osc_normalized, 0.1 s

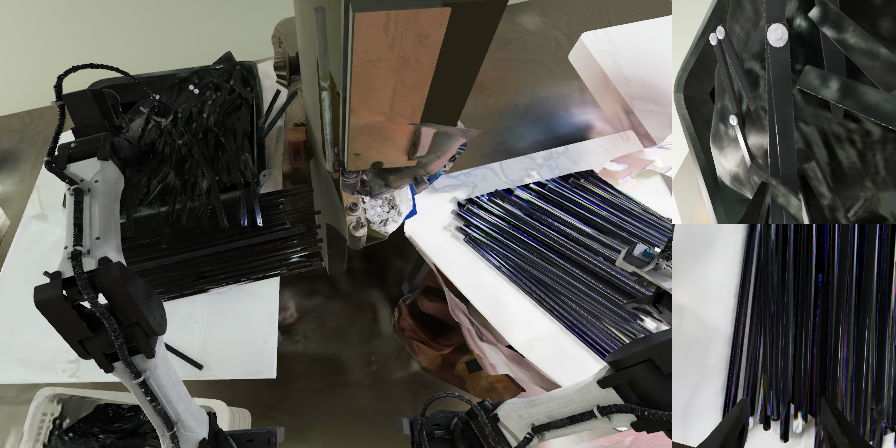R 205 -549 139, 29 18 -94, 73 -68 10, 50. L 578 380 179, 67 13 -73, -44 -72 -53, 20. Camera 54 12 798, 45 -3 -89, -7 -100 0

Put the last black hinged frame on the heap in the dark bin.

[0.000, 0.000, 0.000, 0.000, 0.000, 0.000, -0.06, 0.004, 0.006, 0.012, 0.014, -0.014, 0.000, 0.15]
